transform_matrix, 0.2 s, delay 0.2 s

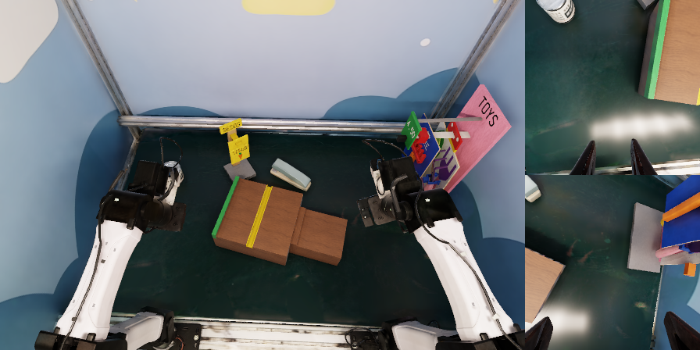R 301 -276 253, 51 -16 -84, 21 -93 30, 98. L 250 273 236, 38 -3 -93, -10 -100 0, 33. Camera -100 17 963, 56 4 -83, 4 -100 -1
right matrix: 0.832 0.214 0.512 0.301 0.335 -0.929 -0.156 -0.276 0.443 0.302 -0.844 0.253; gripper: 0.098
left matrix: 0.922 -0.096 0.375 0.250 -0.091 -0.995 -0.033 0.273 0.377 -0.003 -0.926 0.236; gripper: 0.033

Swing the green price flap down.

right matrix: 0.924 0.081 0.374 0.249 0.076 -0.997 0.027 -0.277 0.375 0.004 -0.927 0.235; gripper: 0.099
left matrix: 0.922 -0.097 0.375 0.250 -0.090 -0.995 -0.035 0.272 0.376 -0.002 -0.926 0.235; gripper: 0.034
